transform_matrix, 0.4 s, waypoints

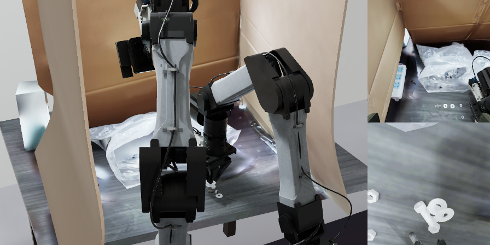R 338 -109 33, 3 0 -100, 22 -98 1, 16. L 269 90 424, 84 -2 -54, -3 -100 0, 92. Camera -669 438 844, 79 -37 -49, -42 -91 0
right matrix: 0.975 0.222 0.032 0.338 0.222 -0.975 0.000 -0.109 0.032 0.007 -0.999 0.033; gripper: 0.016
left matrix: 0.537 -0.027 0.843 0.269 -0.017 -1.000 -0.022 0.090 0.844 -0.003 -0.537 0.424; gripper: 0.092

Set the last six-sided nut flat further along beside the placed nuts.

right matrix: 0.973 0.229 -0.002 0.336 0.229 -0.973 -0.001 -0.115 -0.002 0.000 -1.000 0.014
left matrix: 0.535 -0.029 0.845 0.269 -0.019 -1.000 -0.022 0.090 0.845 -0.004 -0.535 0.424
